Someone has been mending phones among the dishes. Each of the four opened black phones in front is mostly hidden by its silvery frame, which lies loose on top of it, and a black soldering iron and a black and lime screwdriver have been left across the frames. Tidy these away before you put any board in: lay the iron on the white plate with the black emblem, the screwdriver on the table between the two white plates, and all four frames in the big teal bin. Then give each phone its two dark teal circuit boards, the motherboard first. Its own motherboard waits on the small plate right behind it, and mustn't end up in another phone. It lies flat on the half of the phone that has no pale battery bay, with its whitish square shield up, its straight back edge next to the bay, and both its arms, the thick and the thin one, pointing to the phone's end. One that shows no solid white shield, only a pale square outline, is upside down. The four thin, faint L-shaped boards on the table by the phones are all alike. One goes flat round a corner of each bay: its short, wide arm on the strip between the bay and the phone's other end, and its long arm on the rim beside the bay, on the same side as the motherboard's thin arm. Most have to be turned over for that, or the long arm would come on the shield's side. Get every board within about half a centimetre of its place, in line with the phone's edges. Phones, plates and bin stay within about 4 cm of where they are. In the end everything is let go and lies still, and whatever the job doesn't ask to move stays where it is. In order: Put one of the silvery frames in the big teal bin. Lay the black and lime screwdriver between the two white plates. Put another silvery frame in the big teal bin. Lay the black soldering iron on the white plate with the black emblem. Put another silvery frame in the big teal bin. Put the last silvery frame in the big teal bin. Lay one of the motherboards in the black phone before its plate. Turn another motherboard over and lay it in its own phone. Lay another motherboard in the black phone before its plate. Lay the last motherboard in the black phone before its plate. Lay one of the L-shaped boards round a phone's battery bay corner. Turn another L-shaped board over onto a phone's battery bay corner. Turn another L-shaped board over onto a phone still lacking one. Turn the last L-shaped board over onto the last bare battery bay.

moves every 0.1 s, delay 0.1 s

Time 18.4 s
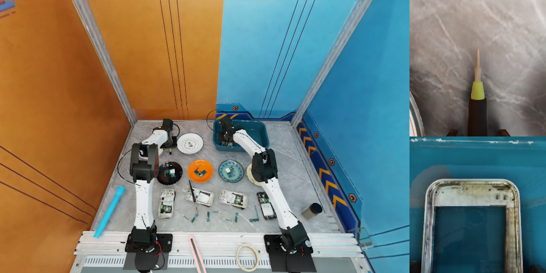C550 R538720431504584554600500494078 L445721414495593536598498517030

R501424499511499499500 L507460471
R501426504513499501500 L508461475
R500416505516498502500 L511457478503498500500
R499426507516498502500 L512458491507499500500
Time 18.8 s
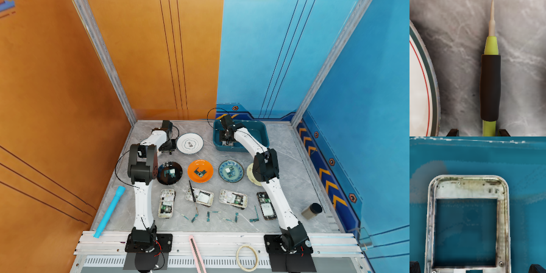C550 R539714428505585552600498494078 L445720406494596529598500519030

R499426505516498501500 L516456486507499500500
R501436492514492501500 L520456480508499500500
R502441479513487501500 L523455473508498500500
R501443476514485503500 L523456475509498500500
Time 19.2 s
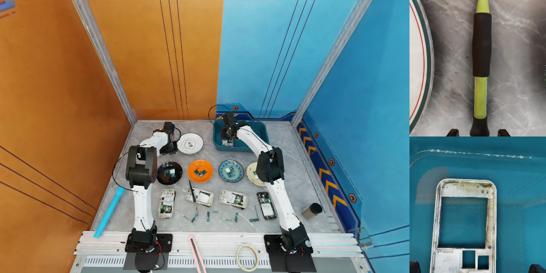C550 R541707423505585553600495499078 L448718398493596527598502519030

R495439482517482506500 L522457477510497499500
R492443484518481508500 L521460476510496499500
R493452482515481507500 L519462477509496499500
R493456479514480507514 L521461478510496499500
